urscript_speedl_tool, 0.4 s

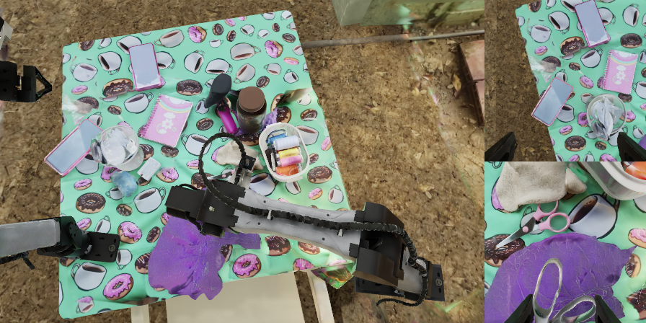R -23 727 153, 10 94 34, 93 3 -38, 55. L -434 521 340, 6 90 44, 100 -2 -10, 93. Camera 810, -1 94 33, 100 1 0

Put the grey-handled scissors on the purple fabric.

speedl(in_tool([-0.056, -0.005, 0.038, -0.01, 0.00, -0.01]), a=5) # right
rq_move(122) # right
speedl(in_tool([0.000, 0.000, 0.000, 0.00, 0.00, 0.00]), a=5) # left
rq_move(0) # left
